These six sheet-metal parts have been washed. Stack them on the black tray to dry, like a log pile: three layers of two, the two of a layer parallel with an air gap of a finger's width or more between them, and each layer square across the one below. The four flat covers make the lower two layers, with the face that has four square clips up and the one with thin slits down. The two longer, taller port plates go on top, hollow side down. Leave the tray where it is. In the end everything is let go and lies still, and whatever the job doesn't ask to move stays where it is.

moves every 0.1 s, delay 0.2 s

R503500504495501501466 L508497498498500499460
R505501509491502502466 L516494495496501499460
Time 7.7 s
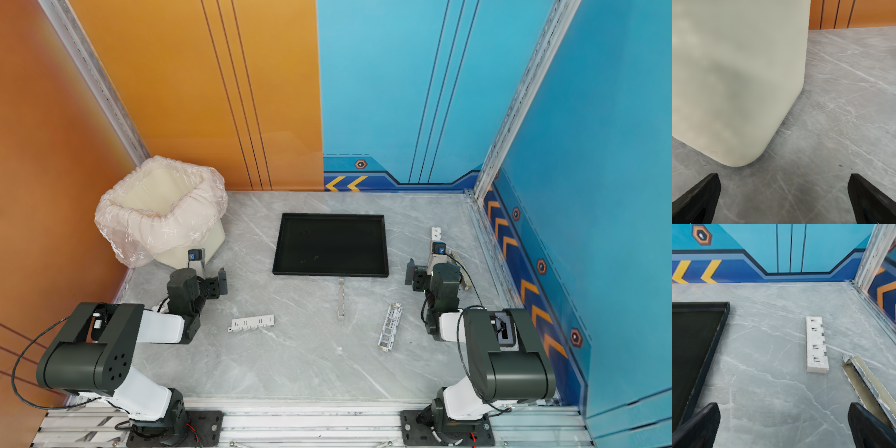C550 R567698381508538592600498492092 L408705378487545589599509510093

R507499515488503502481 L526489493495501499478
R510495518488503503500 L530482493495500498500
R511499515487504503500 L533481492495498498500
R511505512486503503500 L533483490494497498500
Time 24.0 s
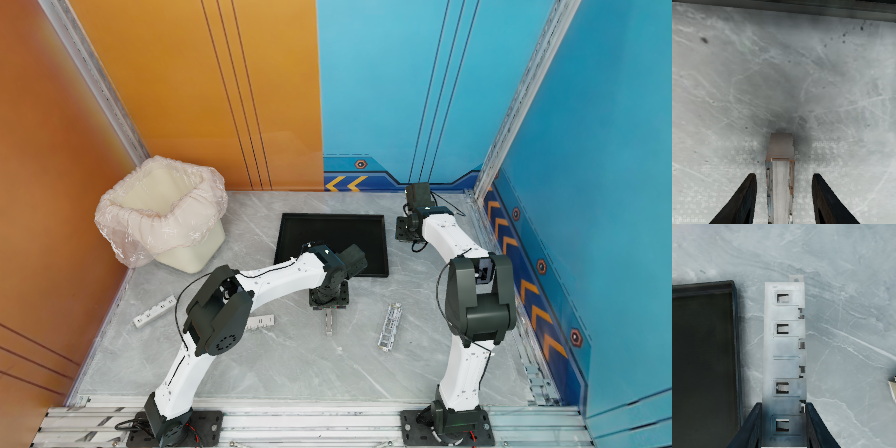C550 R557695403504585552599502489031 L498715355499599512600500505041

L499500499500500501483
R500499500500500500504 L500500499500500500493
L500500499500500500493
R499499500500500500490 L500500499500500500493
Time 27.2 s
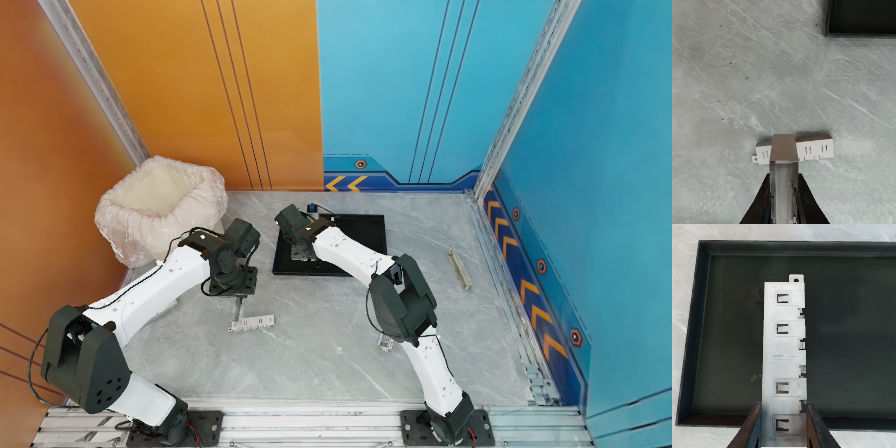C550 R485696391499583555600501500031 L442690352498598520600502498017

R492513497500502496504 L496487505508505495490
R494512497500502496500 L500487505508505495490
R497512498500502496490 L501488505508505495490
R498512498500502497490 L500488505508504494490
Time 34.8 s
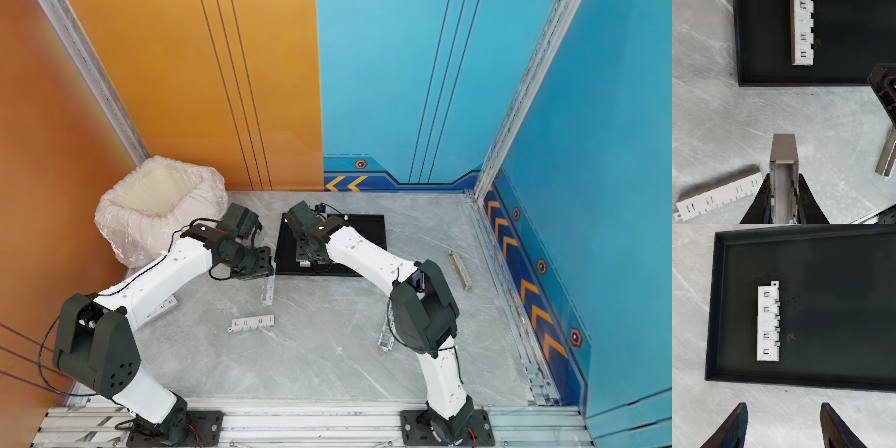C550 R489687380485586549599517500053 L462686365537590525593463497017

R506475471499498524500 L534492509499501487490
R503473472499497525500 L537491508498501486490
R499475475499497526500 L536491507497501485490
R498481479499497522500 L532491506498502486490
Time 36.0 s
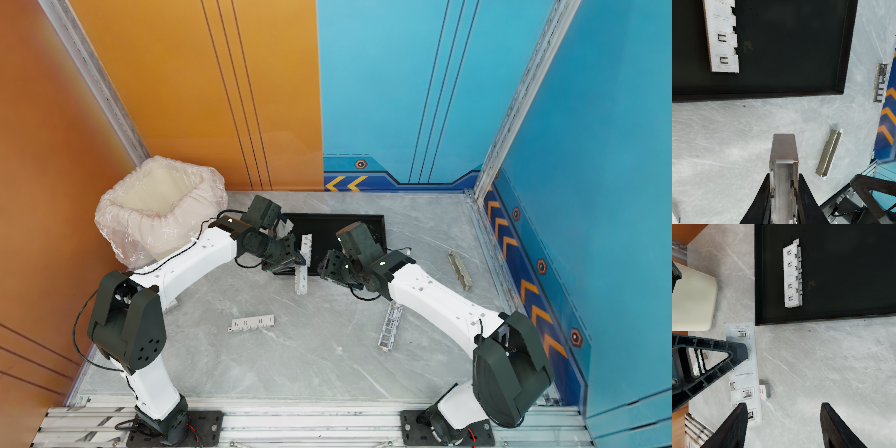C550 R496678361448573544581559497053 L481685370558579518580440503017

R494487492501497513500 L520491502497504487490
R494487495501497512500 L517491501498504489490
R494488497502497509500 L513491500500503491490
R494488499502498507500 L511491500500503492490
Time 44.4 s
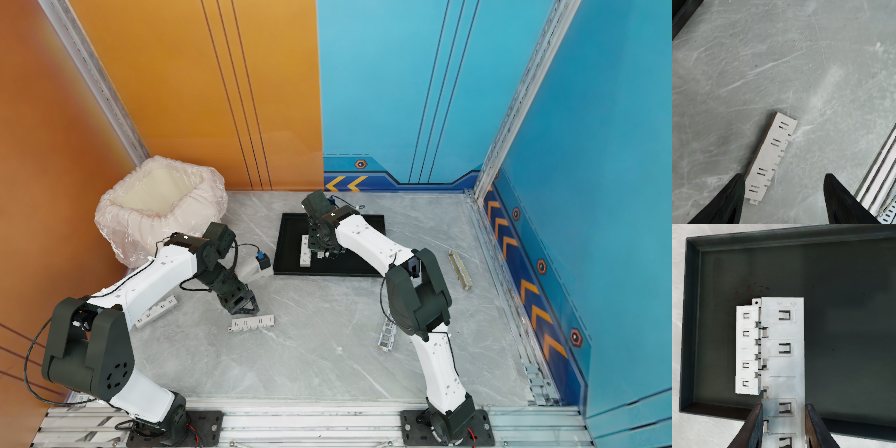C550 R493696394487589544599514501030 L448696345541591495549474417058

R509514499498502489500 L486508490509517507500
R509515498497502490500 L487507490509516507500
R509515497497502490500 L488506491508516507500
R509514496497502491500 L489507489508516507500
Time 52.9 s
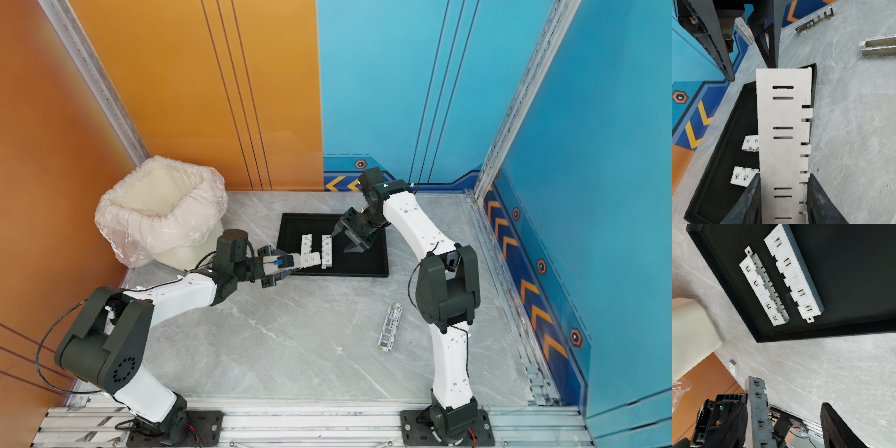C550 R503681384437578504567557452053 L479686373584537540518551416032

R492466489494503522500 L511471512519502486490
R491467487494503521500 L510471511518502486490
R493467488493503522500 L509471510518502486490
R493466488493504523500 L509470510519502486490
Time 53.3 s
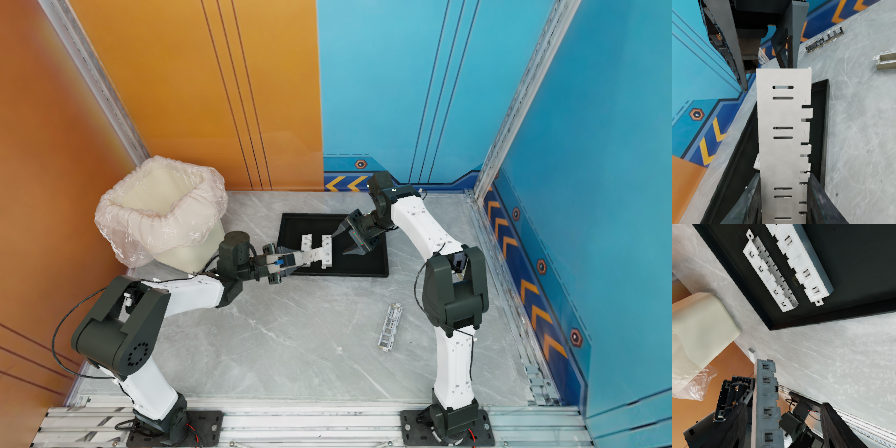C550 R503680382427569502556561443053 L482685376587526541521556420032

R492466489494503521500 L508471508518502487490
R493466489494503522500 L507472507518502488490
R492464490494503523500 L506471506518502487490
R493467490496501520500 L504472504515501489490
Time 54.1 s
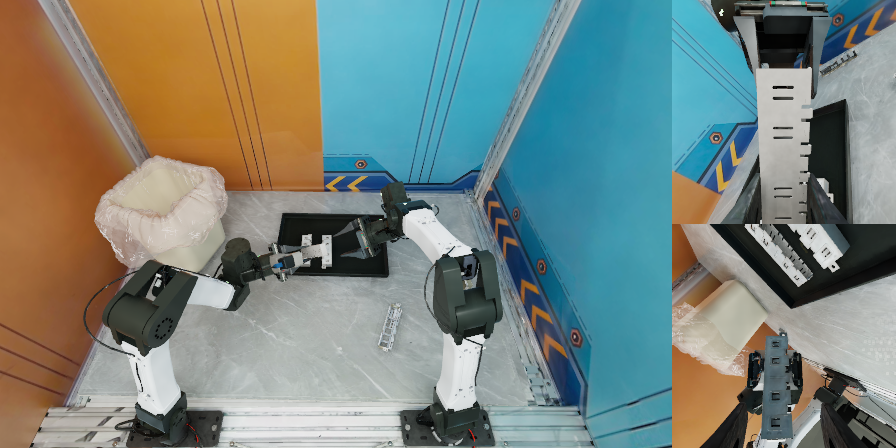C550 R503677380414551502535562430053 L485683379591508540527563427032

R495473492502497508500 L500480502508499496490
R496477492502497507500 L500481502508499496490
R497485494501498505500 L500484502506499497490
R498494497 L500489502504499498490
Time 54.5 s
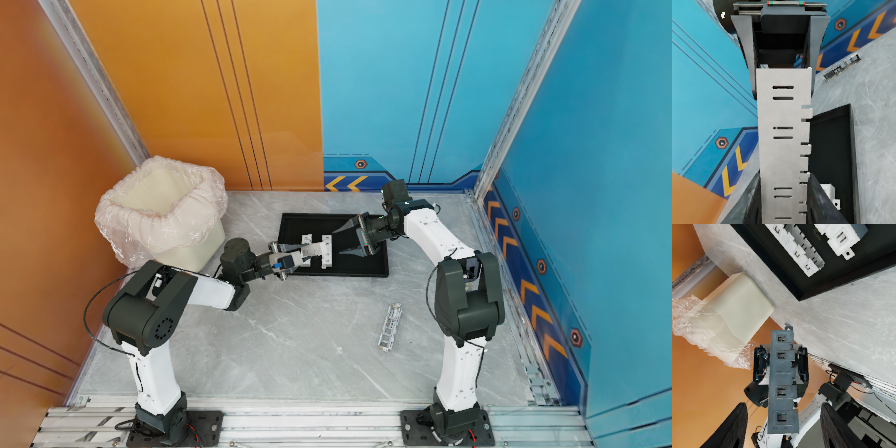C550 R502673380412547503532565431053 L485681379591505540528565429032

L499493502
R500502500 L499495501
R500503500 L500496501
R500503500 L500497501
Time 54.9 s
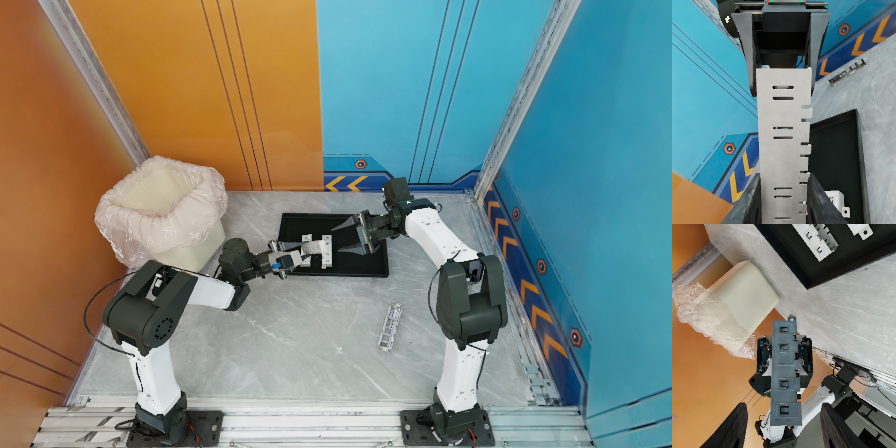C550 R501669379410543502530566432053 L485678379591501541530567432032

R500503500 L500497501
L500497501
L500497501
L500498501
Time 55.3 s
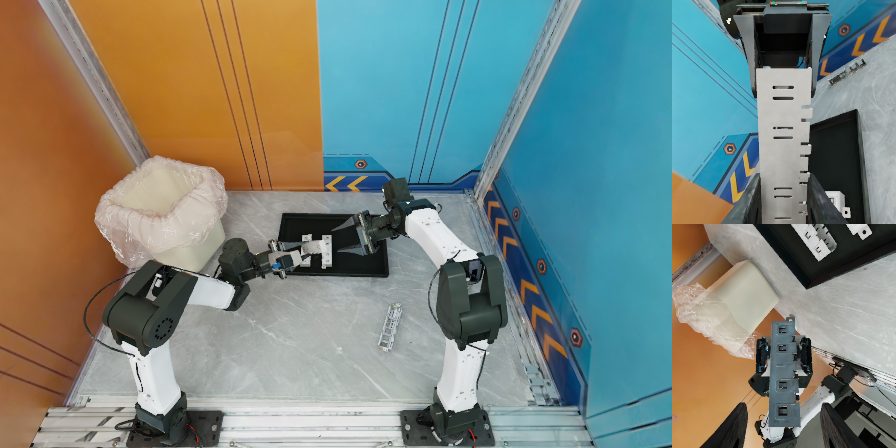C550 R502670379410543502530566431053 L485678379591501541530567432032

hold
hold
hold
R492501499
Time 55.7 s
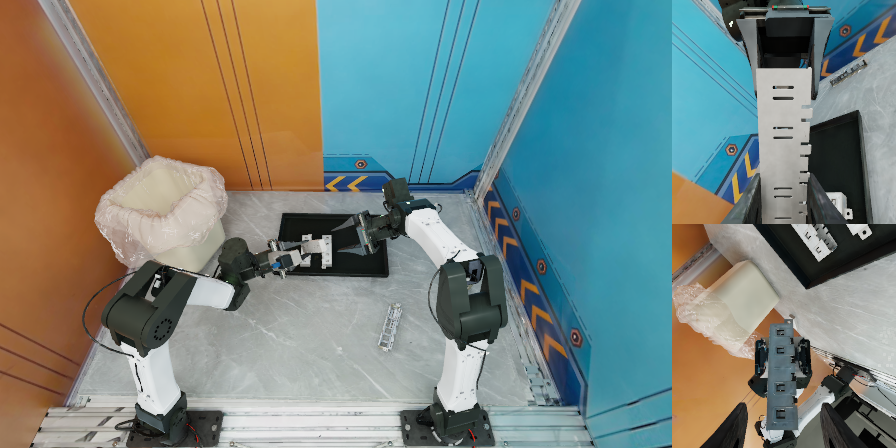C550 R501670379410543502530566432053 L485677379591500541530567432032

R484502497501500500500
R479504498
R477503499
R481500503504501500500
R486499504504502500500
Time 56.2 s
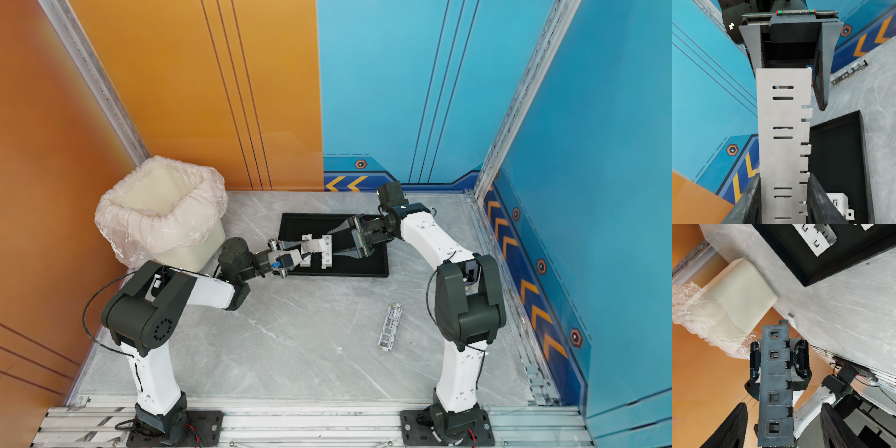C550 R497672377409542500531565431053 L485677379591500541530567432032

R489500504503502500500
R489499502503502499500
R490497502503502499500
R491498501503502499500
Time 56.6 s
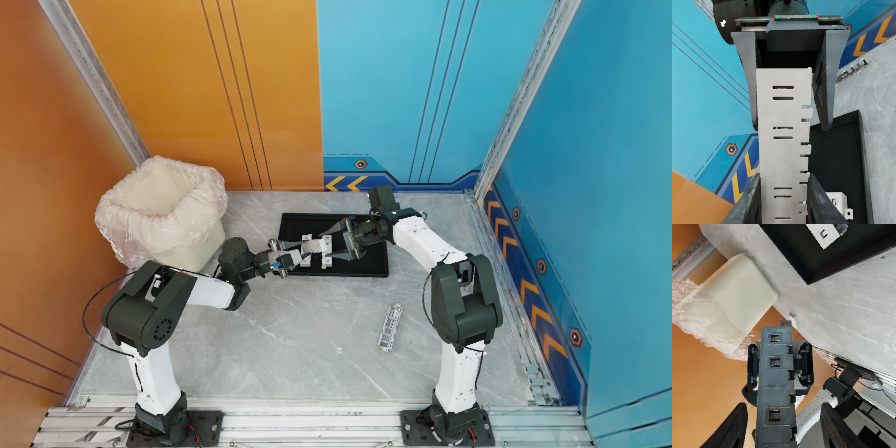C550 R493673377409542500530566431053 L485677379591501541530567432032

R492497501503502499500
R492497501503502499500
R494496502503502499500
R497496502503501499500
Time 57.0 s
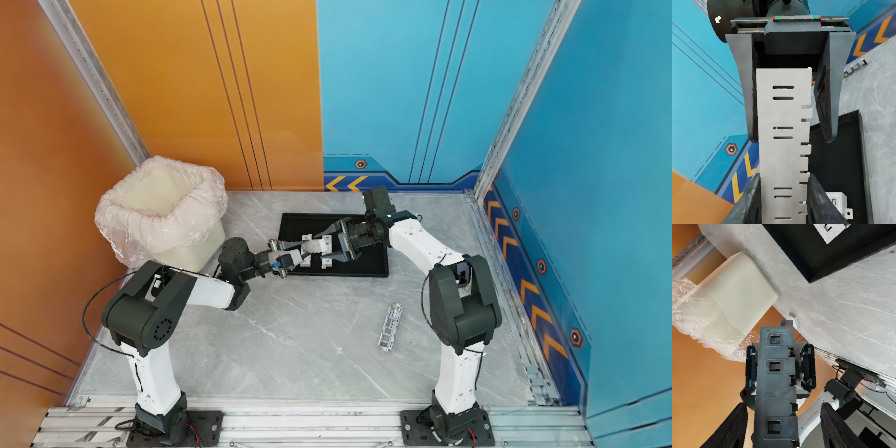C550 R490673376409542501530566431053 L485677379591501541530567432032

R499497503
R500497503
R500497503
R500497503
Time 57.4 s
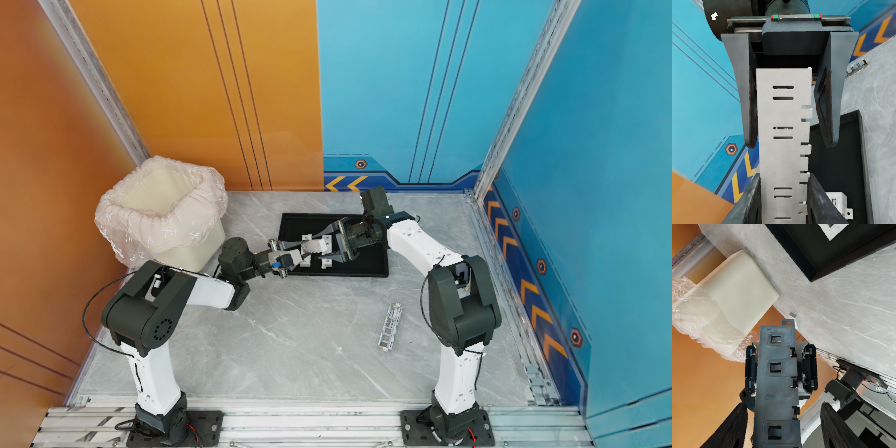C550 R489673376409542501530566431053 L485677379591501541530567432032

R499497503
R499496502
R499496502
R499496501
R499496501
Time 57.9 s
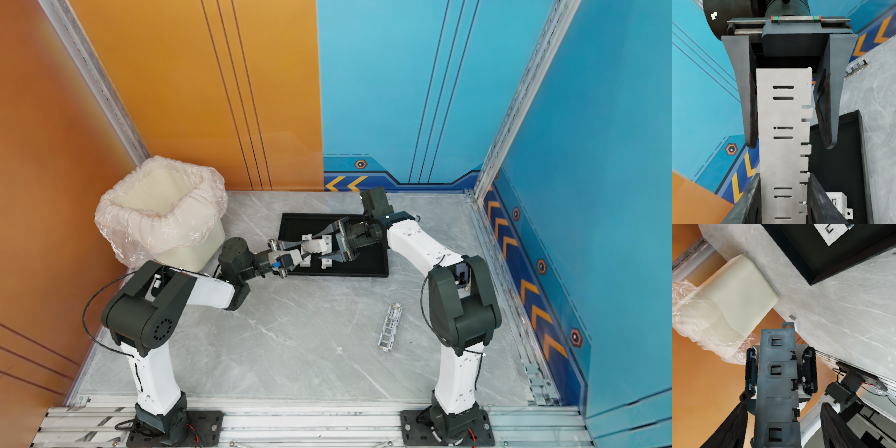C550 R489673376410543502530566432053 L485677379591501541530567432032

R499497501
R499497501
R499498501
R499498501
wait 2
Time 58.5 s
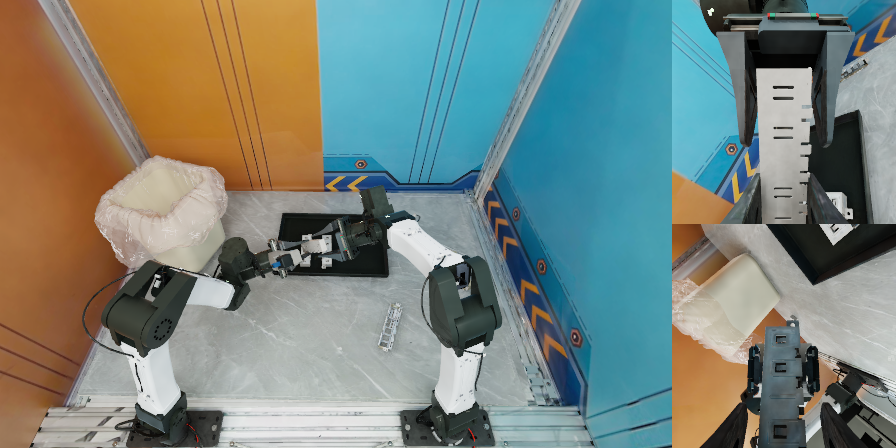C550 R489672377410543503530567432053 L485677379591501541530567432032

hold
R500501500499500500470
R500501500499500500470
R500501500499500500483
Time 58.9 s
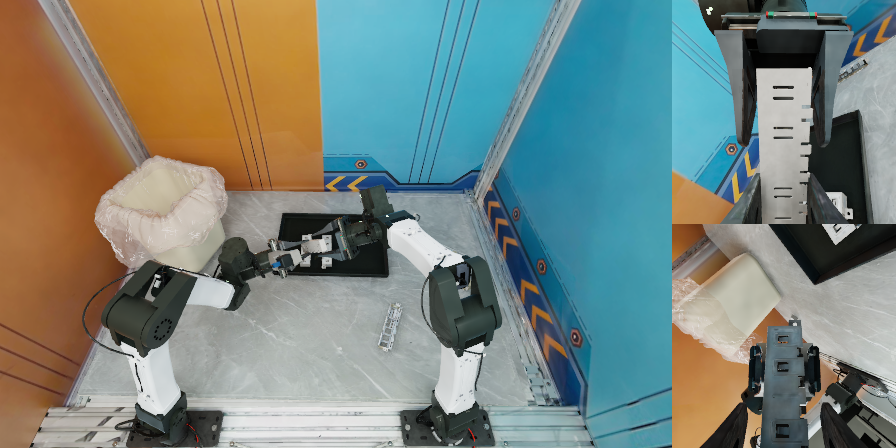C550 R489672377410543503530568433047 L485677379591501541530567432032

R500501500499500500493
R500501500499500500493
R500501500499500500493
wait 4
L500500499500500500527
L500500499500500500527
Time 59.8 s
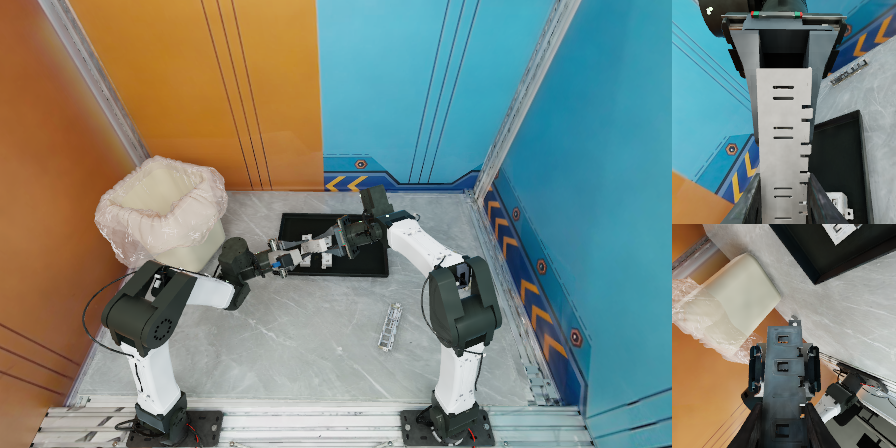C550 R489672377410543503530568433031 L485677379591501541530567432032

L500500500500500500519
R500503499
R501503499
R501503499
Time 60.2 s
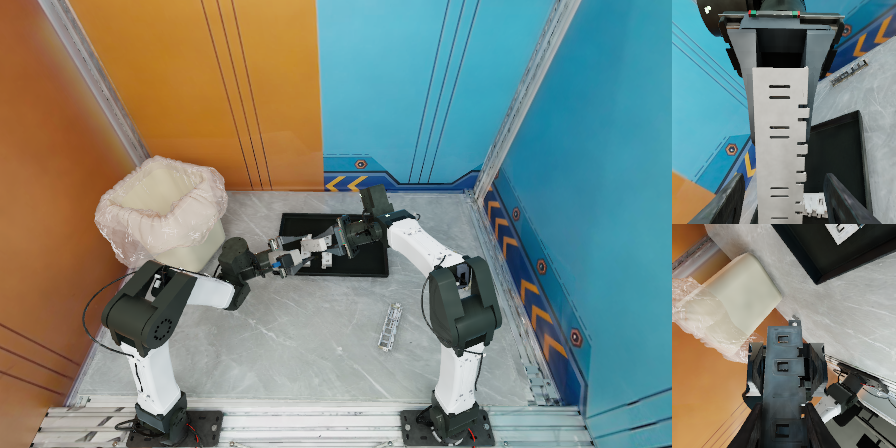C550 R489672377410543503530568433031 L486677379591501541530567432058

R507504503 L492499495
R514506508 L485498490
R516507512504497500490 L476496483
R517509515510493499490 L469492478
R513511512515490498504 L462492479497497502500
R508511508517487498500 L458495479492495505500
R504510503515488498490 L466500483490496505500
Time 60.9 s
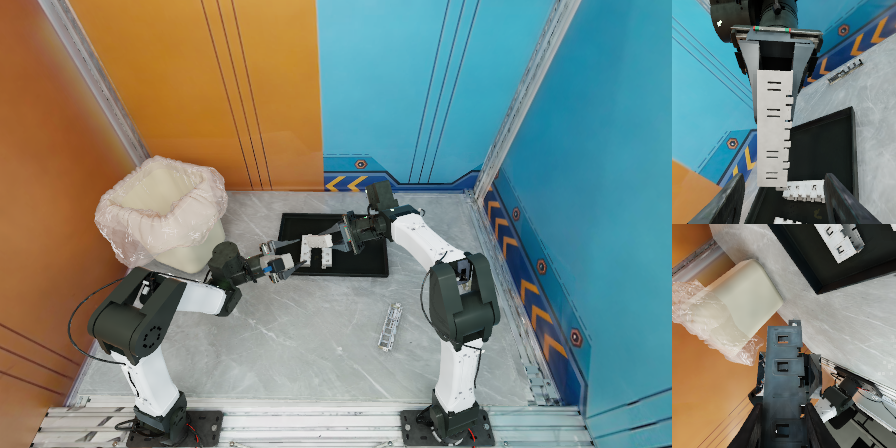C550 R493672382410544504533572439031 L478676374590502543531566432058

R503509503514488498490 L464510485487496507500
R503510504514488498504 L462522486483496508500
R504510506514489499500 L458527485481495508500
R504511507515489498490 L457525483481495508500
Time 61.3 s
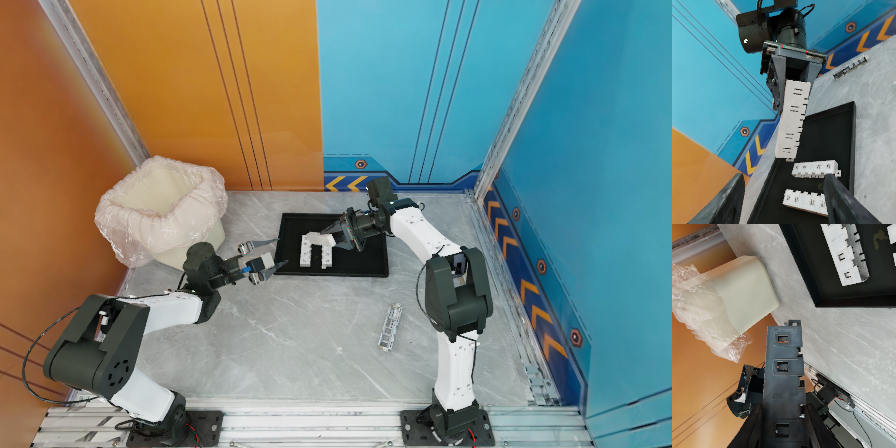C550 R493673384411546501541580456031 L466671371587508549534563430058

R504512507515488498490 L458525481481496508500
R503511507515489498504 L461526481481497507500
R502512508515489498500 L461527480480497506500
R502514508515489498490 L461526480480497506500
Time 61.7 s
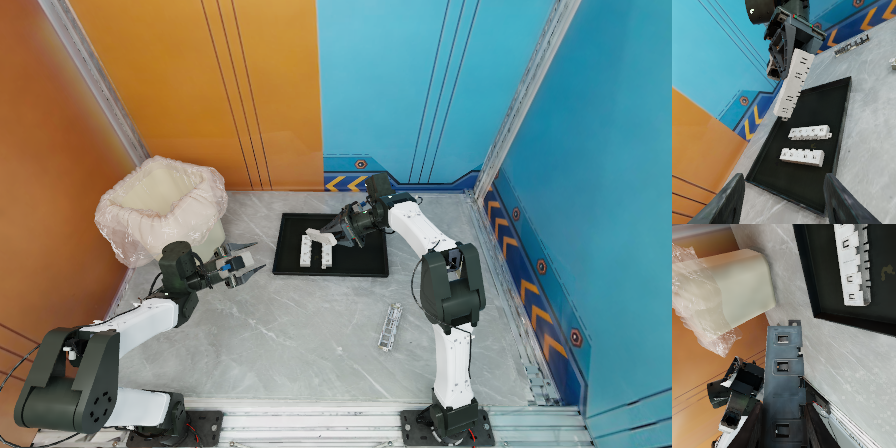C550 R493675387412547499545585474031 L451673369581520556537557426058

R502514510514490498490 L465520482483498505500
R502516511515489497504 L465516482484498505500
R503517511516489496500 L464517480484499505500
R503516511514490496500 L468516480485499504500
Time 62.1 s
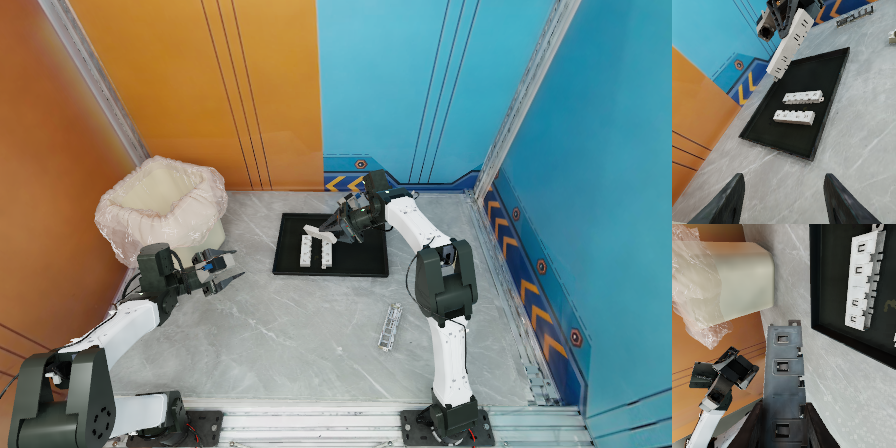C550 R492676390412548498548588493031 L438678367574534558540548421058

R504518511515490496490 L468516478484499503500
R503520512515490495490 L469519476483499502500
R504520510513491495504 L473518478484500501500
R504522511514490495500 L472520478484499501500
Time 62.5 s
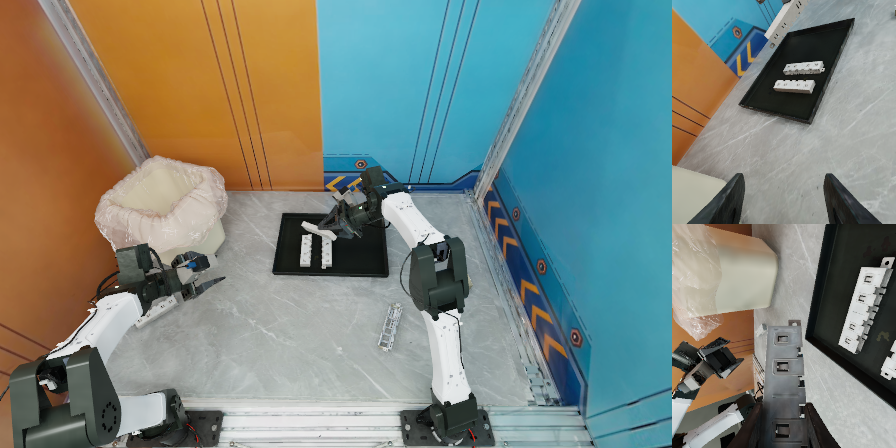C550 R492677393413549497548587511031 L426680365568544559542542420058

R503522511516489495490 L471521478483499501500
R503521510513491496490 L475518480485498501500
R503522509514490495504 L473519480485498501500
R503522510515490495500 L472521479484497502500
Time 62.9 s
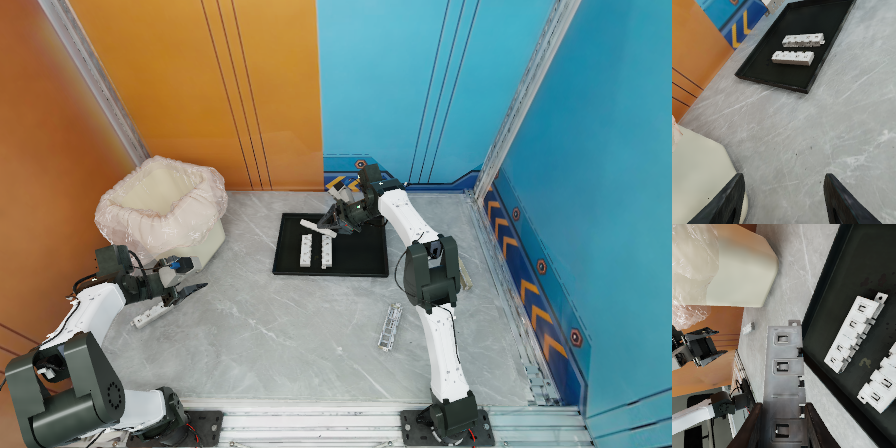C550 R491681398414552497548582532031 L413684361562555556545534417058

R503520509513491495490 L476519482485497501500
R503521508514490495490 L474520481485497501500
R502522508515489495490 L472521480484497501500
R502520505512491495504 L478517482486497500500
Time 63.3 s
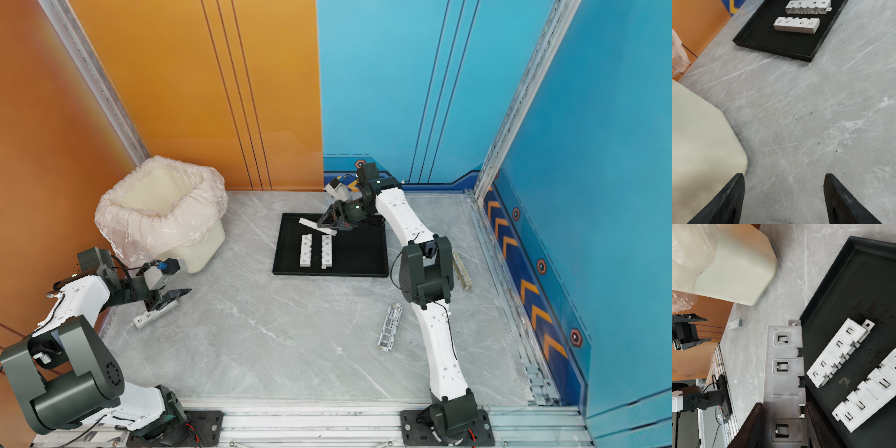C550 R491683402416554498546574549031 L404688359557563553547528417058

R502522505513490495500 L477518481486497500500
R503523505515489494490 L477519480485497500500
R502522508518487495490 L472520481484495501500
R502524508520487494490 L472520481483494501500
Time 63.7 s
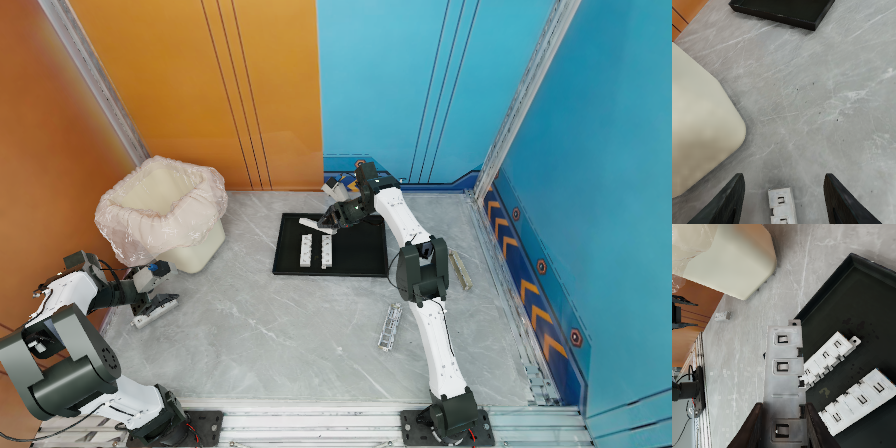C550 R491686405417556499542563565031 L394692356550571550551522417058

R503524507520486494504 L479518481483495501500
R503523506520486494500 L482516481483495500500
R501522507521486494490 L486515482483495499500
R501522505520486494490 L489515482483494499500
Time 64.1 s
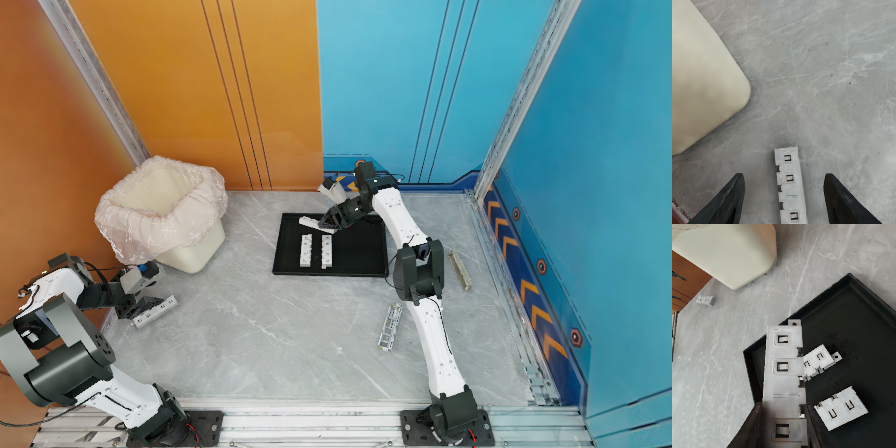C550 R491688408419558501535548580031 L384696355543578546555518418058

R501519503514490495490 L495512484486495497500
R500518504515489495490 L497511484487494496500
R500518505515489495490 L498510485487494496500
R500518504513491496504 L499509486488495496500
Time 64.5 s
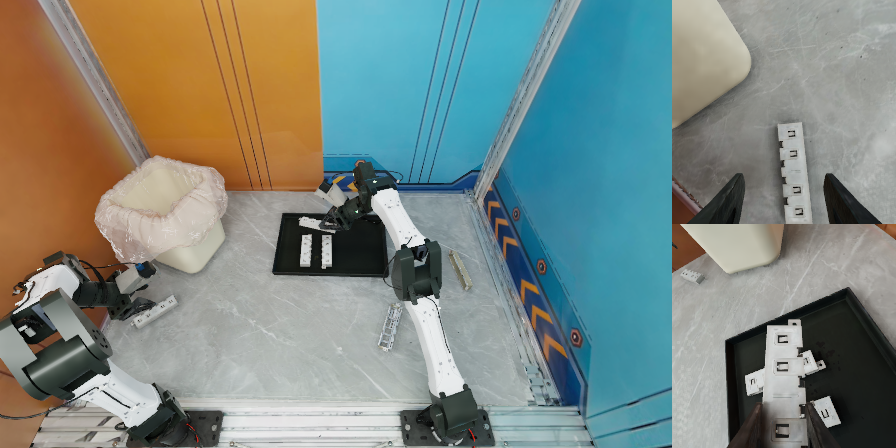C550 R491690410420560503525529592031 L379698354536585539557513419058

R500520502513491495500 L499509486488495496500
R500520502514490495490 L500510486488495496500
R500511504519488495490 L501510486487495496500
R499504506523487496490 L501509486487495496500
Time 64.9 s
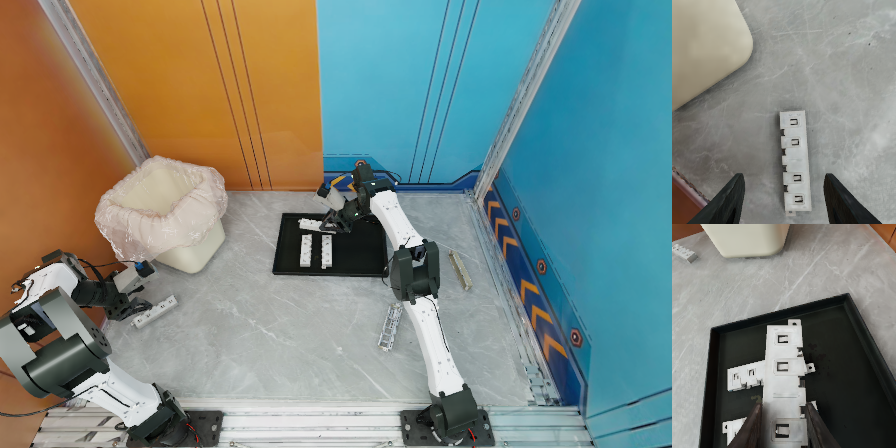C550 R491695411422562503518517597031 L376699353532587536560511421058

R500505505522487496490 L503508487488495495500
R500506504522487496490 L504508487489496495500
R500497503517491497490 L507508487491497494500
R500492502512494498490 L508507488492498494500
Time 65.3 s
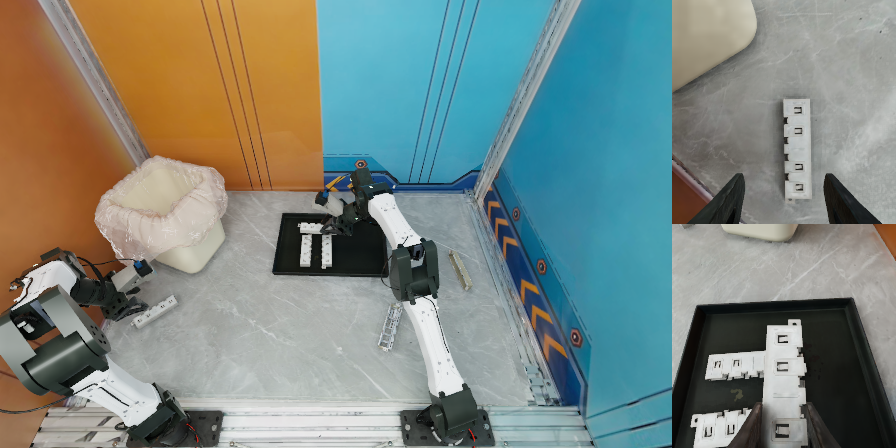C550 R491699412423564505504497600031 L374700352528590532563508423058

R500487501508497499490 L509507489493498493500
R500486500506499499490 L509506489493499493500
R500486500505500499490 L509506489494499493500
R500487499503500499490 L509505491495500494500
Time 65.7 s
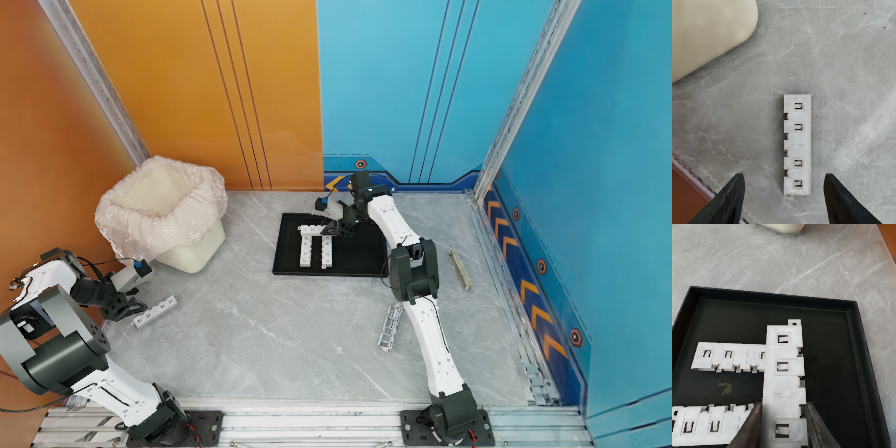C550 R491701413423564506499489599031 L373701351528591531565506424058

R500487499 L507502494497500496500
R500493500 L505501496498500497500
R501497499 L503501498
R501498499
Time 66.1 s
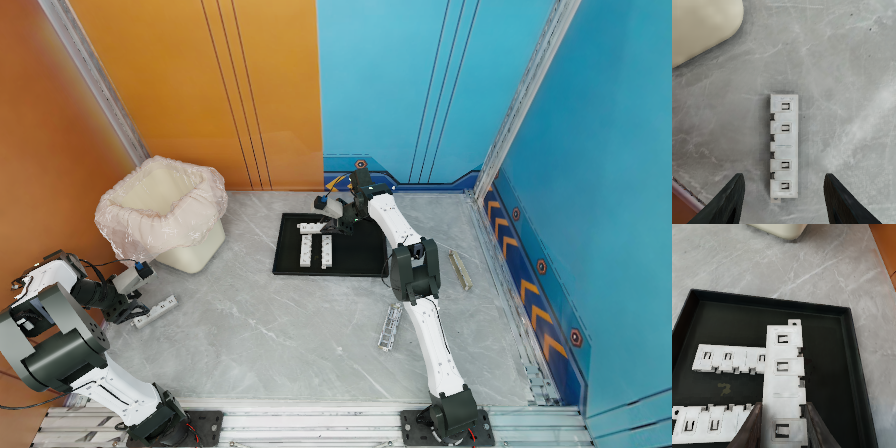C550 R490698413424564508498486599031 L375702349532591527565500424058

hold
hold
hold
hold
